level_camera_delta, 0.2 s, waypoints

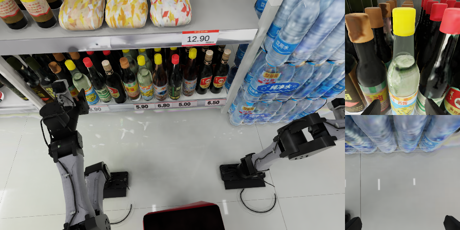R 593 699 311, -4 89 46, 100 2 5, 92. L -368 607 421, -14 19 97, 99 -1 14, 51. Camera 787, 0 88 47, 100 0 0

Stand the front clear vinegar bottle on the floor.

R500500500 L493464502530493505499
